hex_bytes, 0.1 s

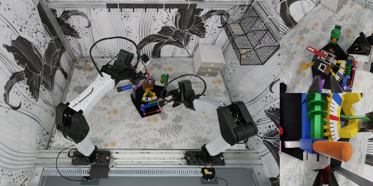R 157 833 470, -54 71 45, -21 -64 74, 11. L 7 653 502, 57 70 42, 59 1 -81, 16. Camera 903, -1 86 52, 100 1 0

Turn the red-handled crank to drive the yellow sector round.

80A80E7EF800800800FFF800800800800800800D2E
